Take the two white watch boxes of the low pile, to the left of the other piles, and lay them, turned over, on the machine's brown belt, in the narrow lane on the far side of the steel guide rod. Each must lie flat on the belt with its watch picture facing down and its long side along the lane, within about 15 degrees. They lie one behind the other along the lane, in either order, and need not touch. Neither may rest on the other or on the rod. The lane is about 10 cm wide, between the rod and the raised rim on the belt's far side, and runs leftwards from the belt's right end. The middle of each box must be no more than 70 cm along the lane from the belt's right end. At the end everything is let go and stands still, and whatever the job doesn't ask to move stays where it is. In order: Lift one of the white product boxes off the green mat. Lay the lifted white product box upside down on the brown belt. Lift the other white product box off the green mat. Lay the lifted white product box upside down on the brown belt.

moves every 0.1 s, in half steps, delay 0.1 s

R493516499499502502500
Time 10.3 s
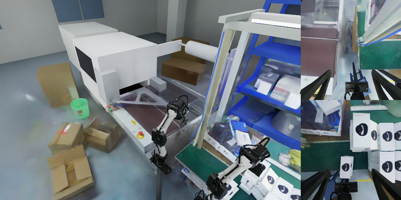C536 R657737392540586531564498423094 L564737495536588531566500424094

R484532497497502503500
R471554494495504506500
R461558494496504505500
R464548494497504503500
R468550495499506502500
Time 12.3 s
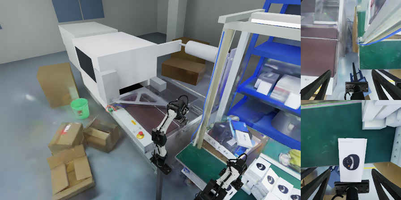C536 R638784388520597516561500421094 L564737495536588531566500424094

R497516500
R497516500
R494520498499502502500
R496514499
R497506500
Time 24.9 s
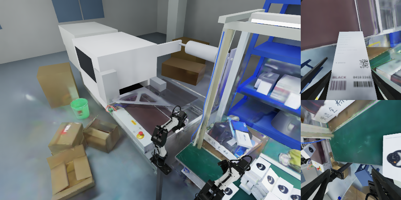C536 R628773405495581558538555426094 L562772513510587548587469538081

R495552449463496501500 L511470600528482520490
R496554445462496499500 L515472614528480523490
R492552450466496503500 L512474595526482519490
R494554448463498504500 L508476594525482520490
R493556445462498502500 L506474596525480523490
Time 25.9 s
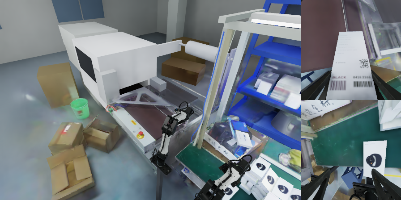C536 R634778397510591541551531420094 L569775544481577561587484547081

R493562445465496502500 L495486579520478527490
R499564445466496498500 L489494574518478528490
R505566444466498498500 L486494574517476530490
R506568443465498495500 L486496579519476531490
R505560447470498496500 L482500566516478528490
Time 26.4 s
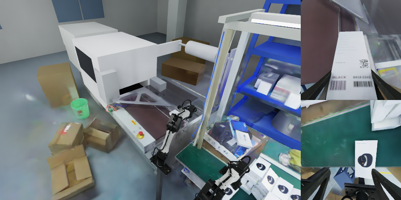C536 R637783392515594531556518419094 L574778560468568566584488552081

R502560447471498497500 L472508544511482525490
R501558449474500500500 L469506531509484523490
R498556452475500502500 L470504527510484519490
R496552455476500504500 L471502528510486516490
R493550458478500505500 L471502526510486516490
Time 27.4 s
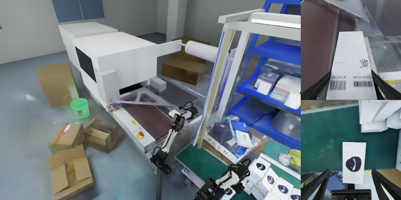C536 R642790387524594523560504420094 L574787566458563565583497556081

R481546463481504510500 L474486525512488510490
R481540466483504512500 L472482521511488509490
R478540467483504512500 L473480520511488509490
R477540465484504513500 L475482518511488509490
R477540465484504513500 L475482518511490509490
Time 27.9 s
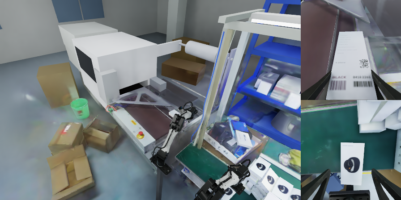C536 R642791386525595521560502420094 L574787568458562566582496557081

R480534471485504511500 L476486514508490509490
R484522482490502510500 L481490508506492508490
R487514487492502506500 L490494502503496505490
R488508493495502506500 L495498496
R489506494496500505500 L498502496
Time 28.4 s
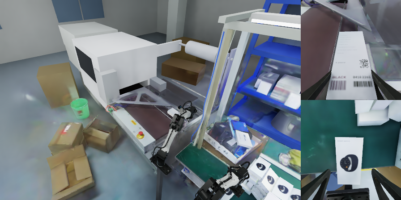C536 R641795383523596516559499419094 L571785570453558566580496560081

R491504498 L501502496
R494502498 L501502496
R494502498 L501502496
R496502499 L501504496
L501502496
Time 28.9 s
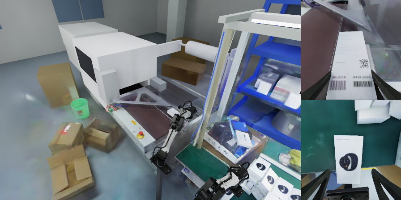C536 R640795382521597515559499419094 L571785570452558566580496560081

L501502496
hold
hold
hold
hold
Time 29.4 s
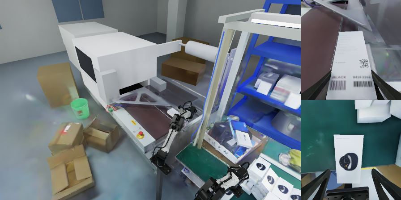C536 R640795382521597514559499419094 L571785570452558566580497560081

R505504509503504497500 L503514505498502496490
R507508516504506495500 L504528511498504490490
R510516516505506494500 L504542514495504491490
R516522516505506491500 L503552515493506489490
R521530515506506489500 L488550527494504492490
R524534515506504489500 L479554535492506494490
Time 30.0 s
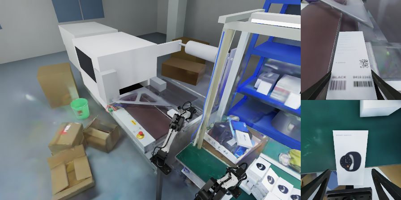C536 R638800382519597513558500418094 L570790570454561565580496560081

R526534516506504489500 L467544553494506498490
R527532514507502488500 L460534568497506497490
R527526514507502488500 L459524578498506499490
R524522515507502488500 L459522585498506496490
R526512516507502488491 L459520588498508496490
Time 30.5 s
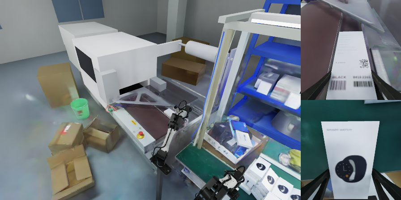C536 R637809382518598512557500418094 L560793581451560564579498562081

R526506516506502489491 L461518585498510496490
R523502513505502491469 L464518584498510496490
R516502508504502493473 L465518583498510496490
R504490501500502497479 L471518572498512496490
R494480495497502503479 L477516556496512499490
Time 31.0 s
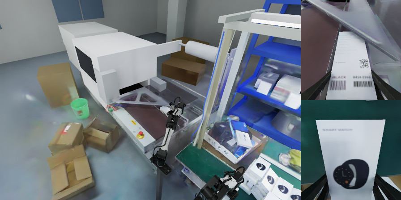C536 R637810382518598512557500418081 L549793596450559564578497563081

R494456501500502503479 L486516543496512499490
R496432507504504501490 L492516538497510497490
R497410526515506504490 L502516525497510497514
R498398543523506506490 L506516518497510495514
R497420539522506505490 L508516512497510495512
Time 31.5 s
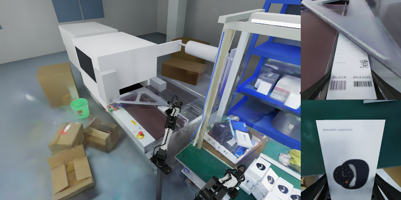C536 R636801383515598513555502417081 L545794601450558564578499562093

R486434543525506510490 L509518508494508495500
R475442547527508517490 L508518506493508496500
R474438554532510518490 L514504501494508495500
R478436562534512518490 L518500494492508494500
R476442561536512519490 L521486484492508494500
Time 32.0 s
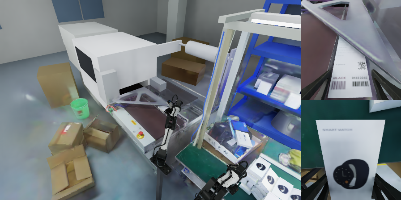C536 R632793388506597522550516415081 L546791601450557565578498562093

R473444561536512522490 L525462479496508492500
R477446556535510521490 L526444459497512485500
R481446554534510518490 L531426440496516476500
R482448553531508515490 L539408431499518470500
R484450551531508515490 L540406432502520466500
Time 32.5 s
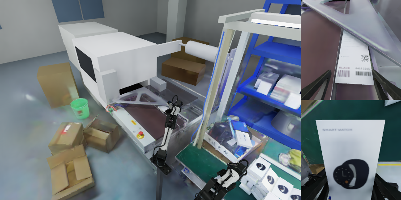C536 R628789395496594534541533415081 L547786592454563562581501559094

R486448551530506514490 L535430426498520465500
R488448549530508514490 L542456421493522461500
R492452545528504510490 L546472447497520466500
R492452545528504510490 L553478445496522463500
R490450546530504511490 L555480436495524462500
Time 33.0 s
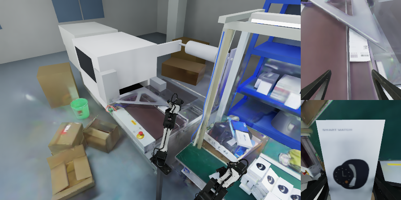C536 R625786399490590542534543416081 L547777578465571562584493554094

R491446549532506511490 L555478418493524458500
R493450546529504509490 L551468441498520462500
R495446547531504507490 L554464441499522460500
R495444550532504505490 L555472434496524461500
R494440555535504508490 L554482412490526458500
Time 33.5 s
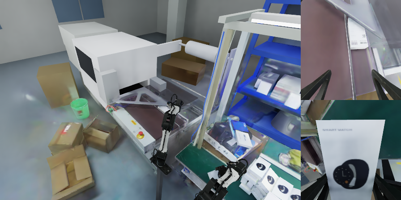C536 R622784402484586548526550418081 L550774564481578559586485548094

R499442551534504502490 L552478434494522464500
R501440552536504501490 L553474432493522461500
R501436555538504501490 L554480422491524461500
R500436557539504503490 L553486404485526459500
R502442551536502501490 L549484421488524464500
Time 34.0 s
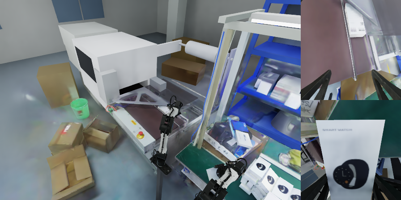C536 R619781406481581555518558421081 L554771550498582557587473542094

R499442551536502504490 L550480420489524463500
R496440551537502505490 L550486411486526463500
R494438555539502506490 L551488397483528460500
R495444547536502504490 L549484416485524464500
R493446546536502504490 L550482414485524464500
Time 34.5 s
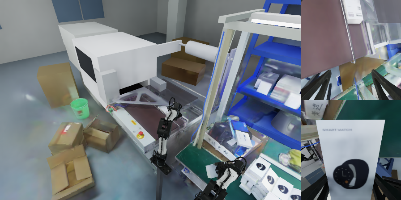C536 R618778410479575562511565425081 L557767536515584552586463536094

R490446546536502506490 L551486407484526463500
R491444549538502508490 L551490391481528461500
R493446546536500504490 L545488410484524466500
R493444546536500504490 L548482410484524463500
R492440548537500505490 L550486404482526462500
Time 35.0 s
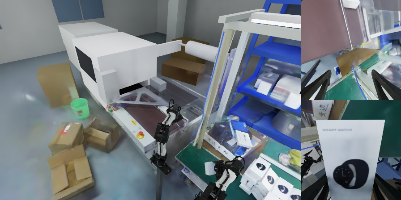C536 R616776414477569568503571429081 L560764524530583547583453531094

R491436549539502506490 L550488389479528459500
R493440543537500505490 L546486406482526465500
R493438543537500505490 L546482406482526465500
R492436545539500503490 L549484400481528463500
R486432548540500505490 L550486386479528462500
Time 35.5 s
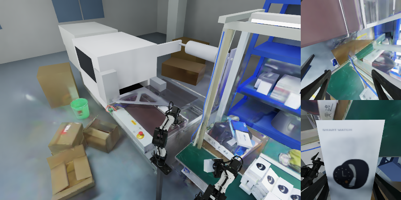C536 R613774418476563574494575435081 L564762509545581538578444527094

R490434544537498502490 L546484403482526465500
R493430543539498503490 L545480405482526465500
R492430545540500505490 L546482400481526463500
R486428545543500504490 L549482387478528461500
R490428541538498501490 L543482403480526465500
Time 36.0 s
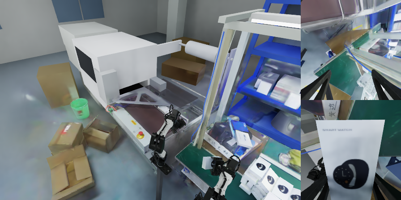C536 R611772422476555580485579441081 L569760494559575528572435523094

R494422542541498500490 L542480405480526465500
R493422543541500500490 L543482401478526464500
R487422544543500502490 L547480386478528461500
R489422538540498499490 L541476407482524465500
R497418542541502497490 L541472409482524462500
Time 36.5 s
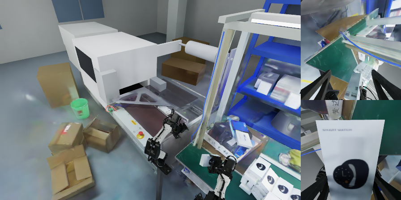C536 R608769426475547585476582448081 L573758478571568517565427522094

R498416543542504496490 L544472409482526462500
R496418543544506497490 L548470397480530458500
R501418537541506495490 L542466418484526463500
R501414537542506496490 L540464419484524463500
R497410539544506497490 L541464415485524462500
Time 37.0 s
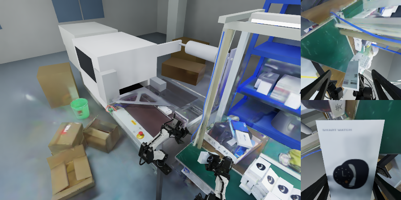C536 R606767430476539589468583455081 L577756465581559506556420522094

R492410538545506496490 L542466405483528460500
R496410533543506494490 L534462424485522464500
R499410530542504493490 L531462440487516469500
R498412527540502492490 L529466449490514471500
R497416523538500492490 L525472451490514474500
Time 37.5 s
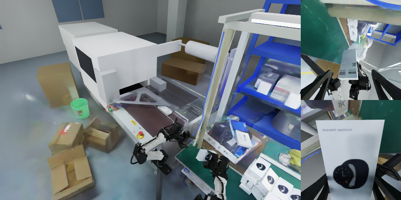C536 R603765434477532592462584461081 L582754451588546493547414522094

R495422522536500491490 L522472458492512475500
R498424519535500492490 L519470464493512476500
R498426519533498491490 L518472466495512478500
R499426517533498491490 L517472467495512481500
R498426519535498490490 L514474467495512481500
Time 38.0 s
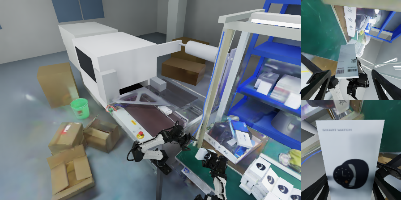C536 R602764435476530592460584463081 L584753446591541489542412524094

R496428517533498488490 L514474467495514481500
R497430516532498490490 L513476469495514481500
R500430516532498490490 L510478475497512482500
R503432515532500490490 L508478478498512483500
R503432515530498489490 L507478479499512486500
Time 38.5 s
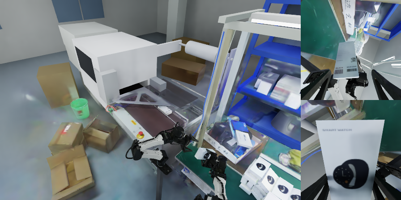C536 R601764435476528593459584464081 L585752444592538488540412525094

R501432514530498489490 L507478479499512486500
R501432514530498489490 L505478478499514486500
R501432514529498487490 L505482481499512489500
R501440511527498489490 L504486483499510492500
R502446510523498491490 L503490487499508494500
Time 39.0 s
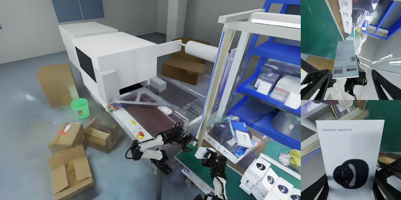C536 R601761436476524594461586468081 L586750443593533486536410524094

R502454507520500491490 L500496490500506497500
R501464506515500494490 L498500496
R500472503509500495490
R500480500505500497490
R500488500
